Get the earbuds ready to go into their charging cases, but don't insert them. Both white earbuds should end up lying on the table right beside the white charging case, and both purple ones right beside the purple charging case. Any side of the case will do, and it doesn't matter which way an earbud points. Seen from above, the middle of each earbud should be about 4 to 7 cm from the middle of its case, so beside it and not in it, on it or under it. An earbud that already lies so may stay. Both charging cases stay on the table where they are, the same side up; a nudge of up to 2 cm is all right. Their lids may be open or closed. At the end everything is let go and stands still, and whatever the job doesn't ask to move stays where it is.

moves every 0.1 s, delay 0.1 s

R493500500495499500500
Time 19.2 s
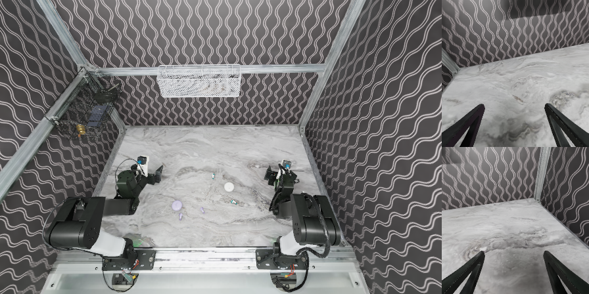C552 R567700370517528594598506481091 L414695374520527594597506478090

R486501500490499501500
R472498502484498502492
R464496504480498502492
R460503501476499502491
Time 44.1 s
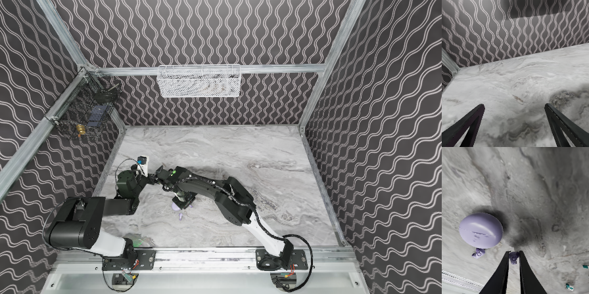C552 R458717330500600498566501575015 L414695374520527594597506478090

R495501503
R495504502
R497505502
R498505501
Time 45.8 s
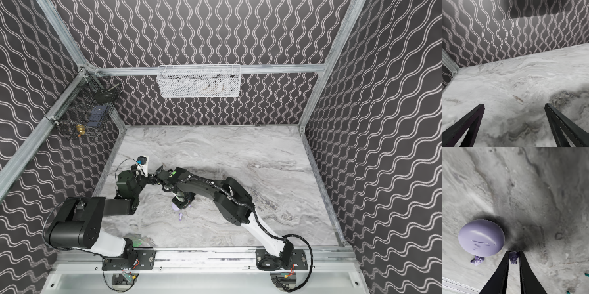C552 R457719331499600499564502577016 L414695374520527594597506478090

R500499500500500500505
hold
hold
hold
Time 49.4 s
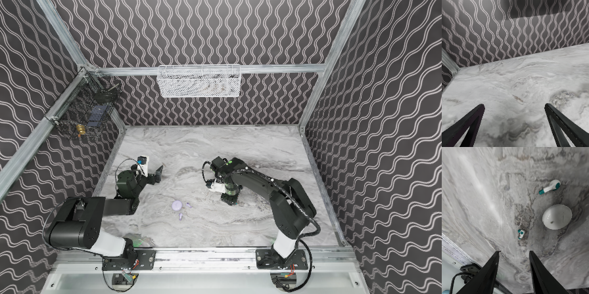C552 R509705331501600496536503593046 L414695374520527594597506478090

R507500501502498502500
R505502500
R505503500
R505503500
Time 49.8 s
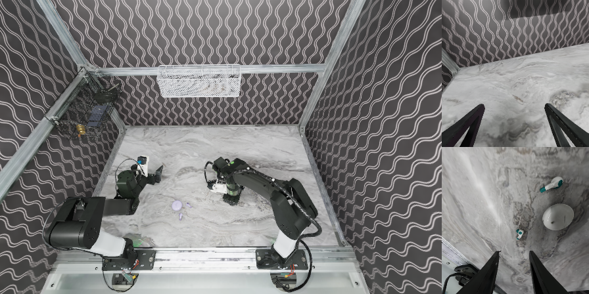C552 R510707331501600496533503594046 L414695374520527594597506478090

R505501501
R504498501
R503496501
R504496500
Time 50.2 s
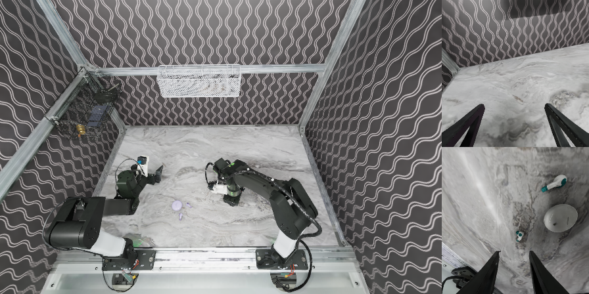C552 R511709331501600497533503594046 L414695374520527594597506478090

R504496500
R504496500
R504496499
R504496499
R505496499
R505496499
R505496499
R505496499
R504496499
R503496499
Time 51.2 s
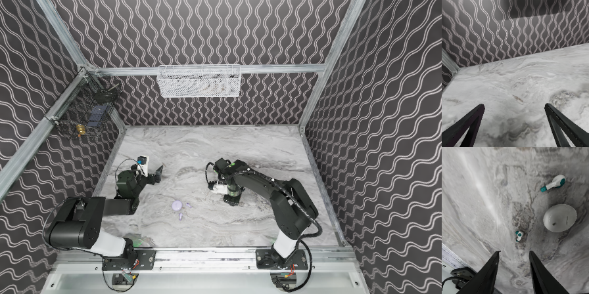C552 R511709332500600497533503594046 L414695374520527594597506478090

R501497500
R501498499
R501499499
R502499499
R501499499
R501499499
R501498500
R501498500
R501498500
R501498500
R501498500
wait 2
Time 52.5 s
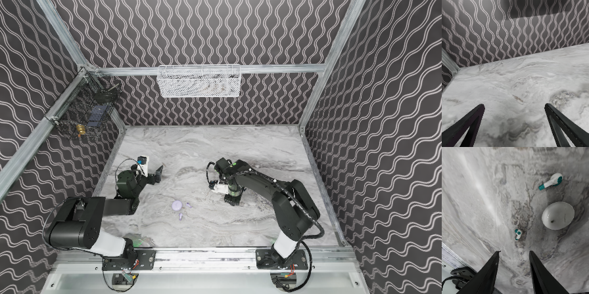C552 R511708332500600498534502594046 L414695374520527594597506478090

hold
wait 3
R498508503499504500500
R496515507499507500500
R495515508500507500500
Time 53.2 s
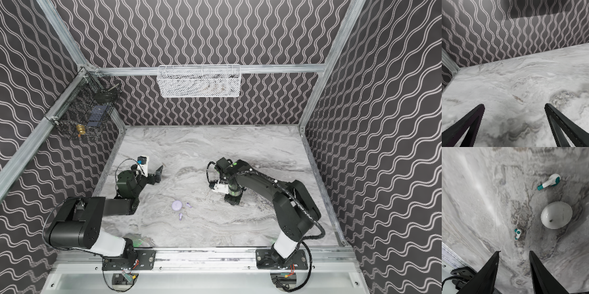C552 R511708332499600498534502594046 L414695374520527594597506478090

R495521506499508500500
R496522505499509500500
R497522504499509500500
R496520504499508500500
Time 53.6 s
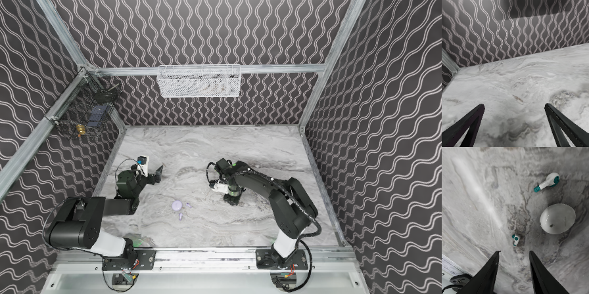C552 R511712333499600498539502592046 L414695374520527594597506478090

R496518504500508500500
R496514504500506500500
R497514503500505499500
R497514503499504499500
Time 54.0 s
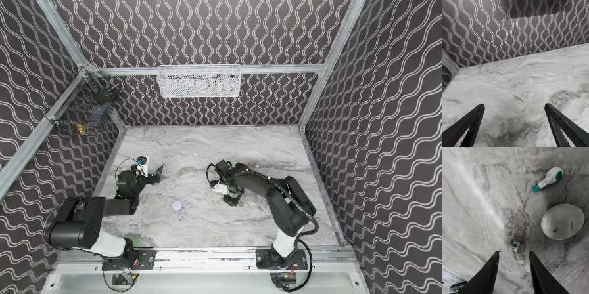C552 R511715334499600498544502590046 L414695374520527594597506478090

R498517501499503499500
R499516501
R499512501
R498509502
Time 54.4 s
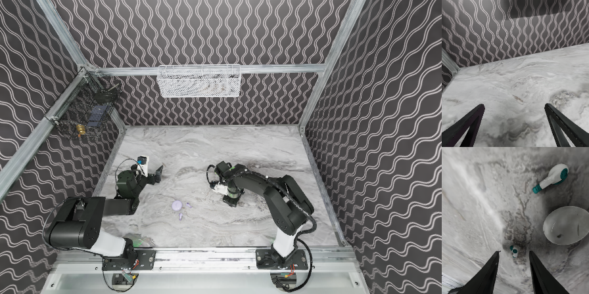C552 R510717334499600498544502590046 L414695374520527594597506478090

R498508501
R499508501
R499508500
R499508500
R499508500
R499508500
R499508500
R499507500
R499504500
